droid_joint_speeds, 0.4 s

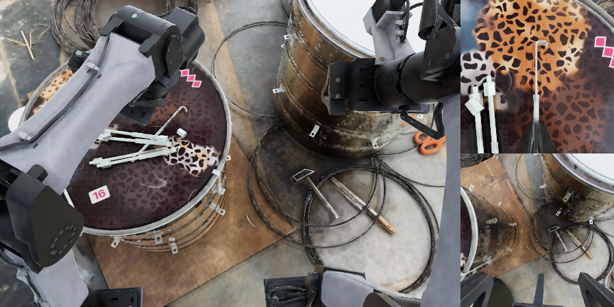R joints -12 80 100 -85 -10 -8, 291 -259 618, 44 9 -89, 0 -99 -10, 92. L joints -30 114 109 -87 -31 -103, 366 122 496, 23 48 -85, 94 -34 7, 6. Camera 35 -46 1038, 37 -3 -93, -6 -100 1

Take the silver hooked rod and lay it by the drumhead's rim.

[0.20, 0.19, 0.06, 0.05, -0.23, 0.43, 0.00, 0.09, -0.23, 0.24, 0.00, 0.27, 0.18, 1.00]
